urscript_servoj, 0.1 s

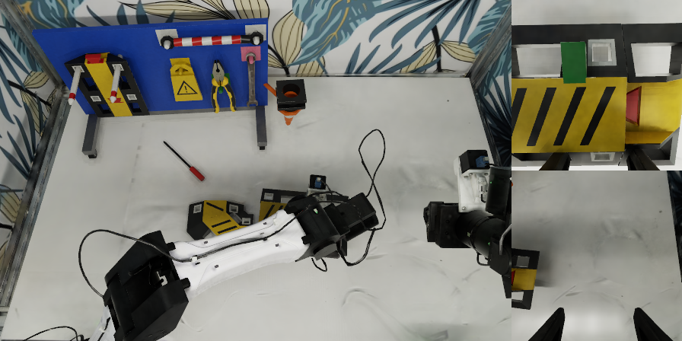R joints -4 53 57 -57 -2 -3, 249 -317 219, 58 0 -82, -1 -100 0, 64. L joints -64 124 103 -56 -16 -55, 252 -95 88, 33 -7 -94, -13 -99 3, 48. Camera -10 -2 861, 48 2 -88, 1 -100 -2
servoj([-0.0739, 0.9315, 0.9928, -0.9997, -0.0297, -0.0513]) # right
rq_move(76) # right
servoj([-1.1125, 2.1607, 1.7967, -0.9840, -0.2751, -0.9633]) # left
rq_move(122) # left

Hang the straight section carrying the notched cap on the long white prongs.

rq_move(77) # right
servoj([-1.0283, 1.7723, 1.3422, -0.6454, -0.3410, -0.5546]) # left
rq_move(155) # left
